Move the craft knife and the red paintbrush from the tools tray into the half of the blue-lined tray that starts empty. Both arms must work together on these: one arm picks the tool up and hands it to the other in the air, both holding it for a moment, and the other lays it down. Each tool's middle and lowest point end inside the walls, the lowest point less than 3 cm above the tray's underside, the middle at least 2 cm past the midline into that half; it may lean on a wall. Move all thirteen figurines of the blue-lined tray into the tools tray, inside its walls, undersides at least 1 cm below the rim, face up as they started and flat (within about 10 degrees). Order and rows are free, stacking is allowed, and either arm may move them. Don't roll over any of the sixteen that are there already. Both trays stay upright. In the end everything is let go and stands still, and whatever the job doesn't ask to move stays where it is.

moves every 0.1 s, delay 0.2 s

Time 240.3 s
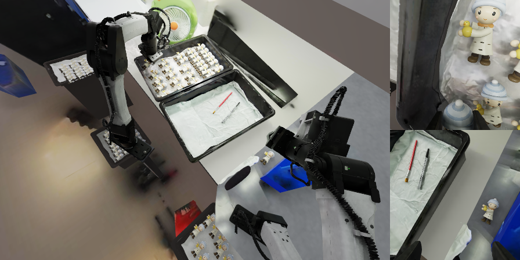C564 R567628298503580559585529456071 L443660423480595526569532435030

L500510513503499499490
L502508509503500499490
L502508506503500499490
L502510503
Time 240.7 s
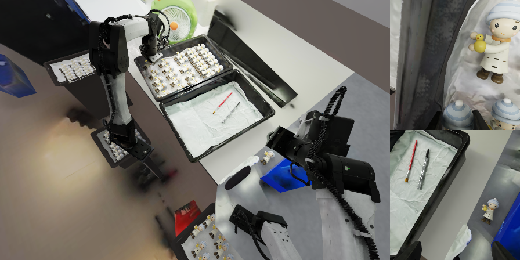C564 R567628298503580559585529456071 L442664427481594527570533437030

L501510502
L502510503
L502510503
L501509502
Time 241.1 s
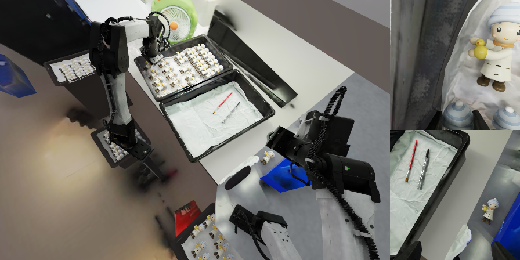C564 R567628298503580559585529456071 L442666428481594529570533437030

L501506502
L501503502
L501502502
L501502501
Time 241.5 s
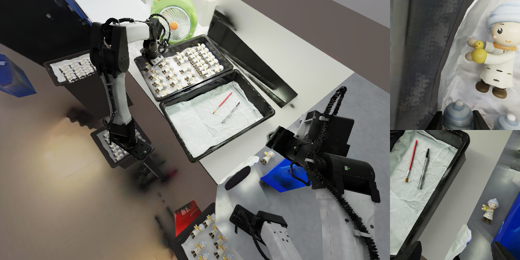C564 R567628298503580559585529456071 L442668428481594529570534437030

L501502501
L501502501
hold
hold
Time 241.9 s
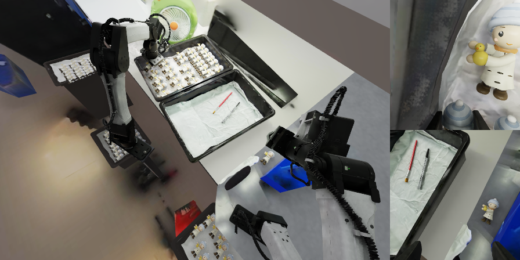C564 R567628298503580559585529456071 L442668428481594529570534438030

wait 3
L501501500
L500503500
L500504500
L500506499
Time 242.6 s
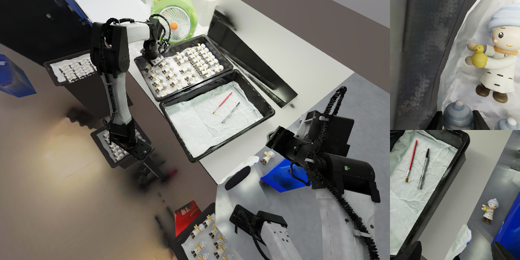C564 R567628298503580559585529456071 L442669428481594529570534437030

L500505499
L500503499
L500502499500500500514
L500502499500500500508
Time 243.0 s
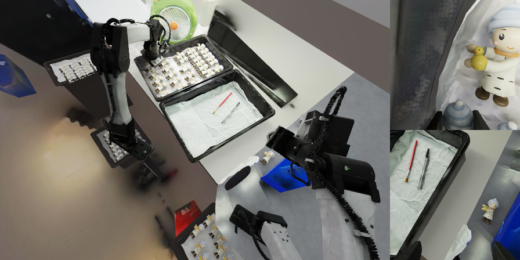C564 R567628298503580559585529456071 L442670428481594530570534438030

L500501499499500500505
hold
hold
hold
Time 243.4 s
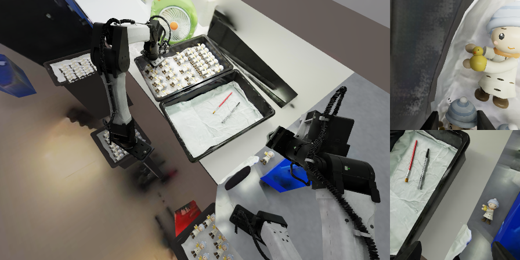C564 R567628298503580559585529456071 L442670428481594529570534437037

hold
L501487498
L502475496
L505456495501504495500
L507439492501508490500
L510426485502512485533
L511416481503514481533
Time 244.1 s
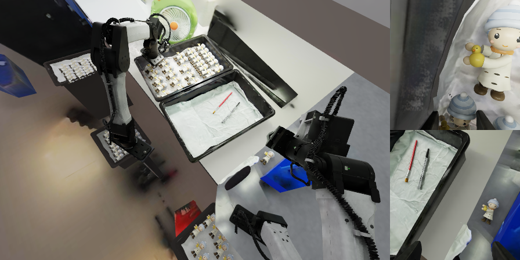C564 R567628298503580559585529456071 L443667428483595528570531436037

L515418475503516479518
L519425470501518478500
L522438465499519478500
L523446462499520478500
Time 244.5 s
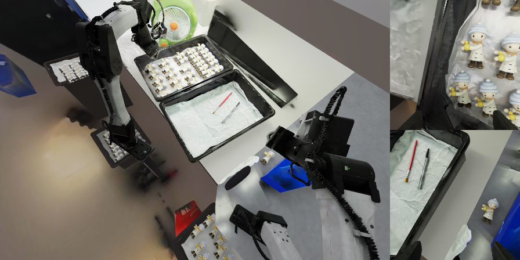C564 R567628298503580559585529456071 L445647425503595531567521429069

L524456460499518481500
L523463461501515483500
L522468465502512486500
L516476472502509489500
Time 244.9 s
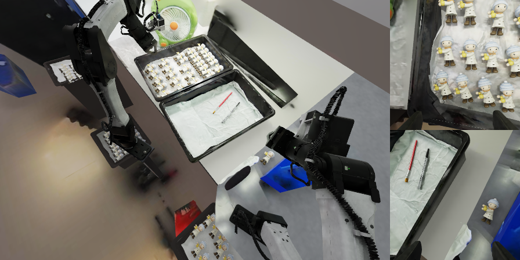C564 R567628298503580559585529456071 L450635417525593526558508419069

L513487475501507491500
L512495478500506493500
L511497479500505494500
L511493483502505494500
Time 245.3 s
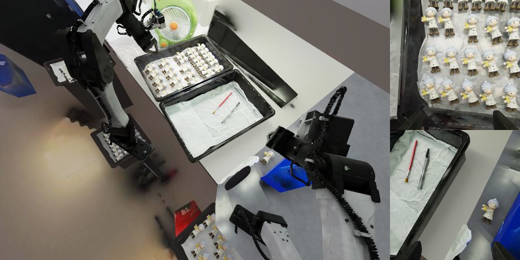C564 R567628298503580559585529456071 L454631410535590524552503415069

L510490485504504494500
L510489487505504494500
L510489489506504494500
L510489491506504494500
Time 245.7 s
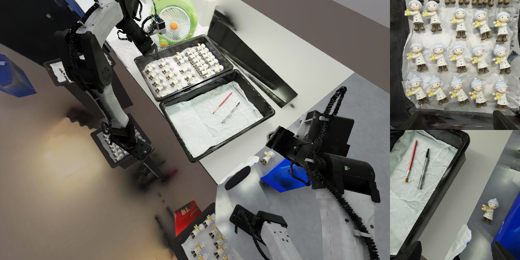C564 R567628298503580559585529456071 L455633406538590520551498414069

L509489493506504495500
L508487495506503496500
L507487496506503496500
L507486496505503496500
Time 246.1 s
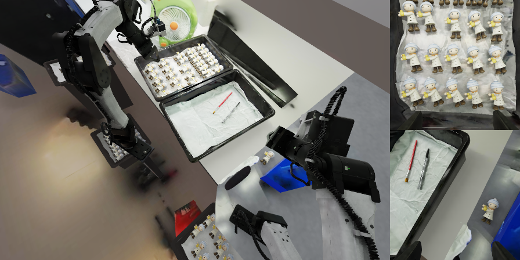C564 R567628298503580559585529456071 L456634404540589520549497413069

L507487496505503496500
L507487496505503497500
L505489496504502497500
L504493497503502498500
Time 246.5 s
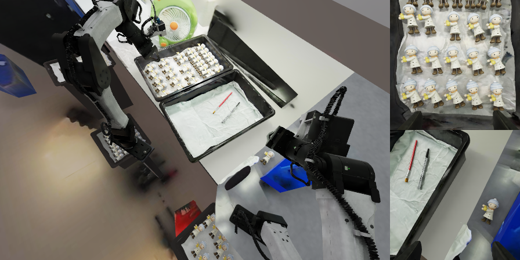C564 R567628298503580559585529456071 L456633404542588521549497413069

L503498499
L502501500
L501502501
L500502501
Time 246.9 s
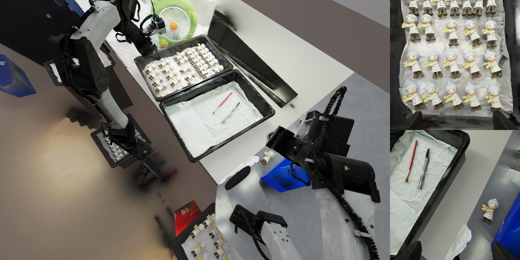C564 R567628298503580559585529456071 L457630403544587523547500412069

L499502501
L499502501
L499502501
L499502501
L499502501
L500502501
L500502501
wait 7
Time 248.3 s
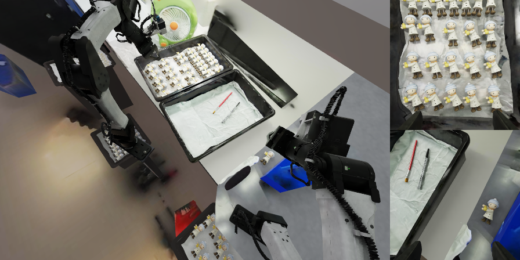C564 R567628298503580559585529456071 L458631403544587523547499412069

hold
hold
hold
hold
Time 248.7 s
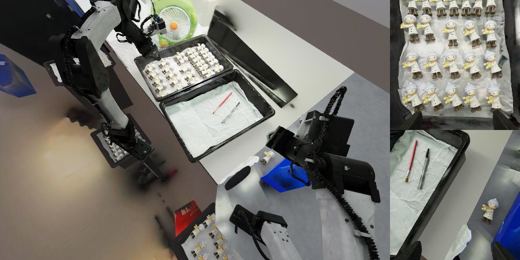C564 R567628298503580559585529456071 L458631403544587523547499412069

done
